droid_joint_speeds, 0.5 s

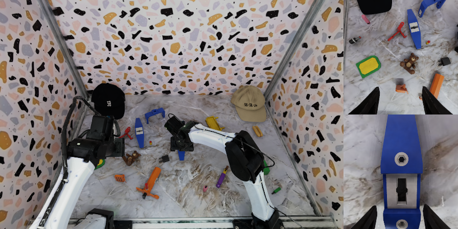R joints 44 126 96 -47 10 42, 362 -6 25, 29 1 -96, 0 -100 -1, 63. L joints -9 60 63 -62 -6 -9, 252 277 213, 54 0 -84, 2 -100 1, 61. Camera -139 70 867, 65 -3 -76, -2 -100 3

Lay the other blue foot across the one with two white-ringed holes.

[-0.02, -0.17, -0.01, -0.11, -0.05, -0.15, 0.31, -0.06, 0.44, 0.23, 0.05, -0.01, -0.19, 0.27]
